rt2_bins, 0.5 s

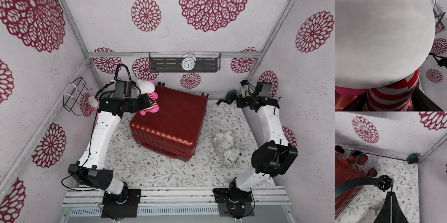R 466 -373 285, 76 12 -63, 19 -98 4, 3. L 370 160 353, 60 -48 -64, -8 -83 55, 68. Camera -125 59 894, 63 -1 -77, -1 -100 0

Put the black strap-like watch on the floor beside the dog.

0 127 108 87 119 153 127 252 121 93 127 114 150 105 176
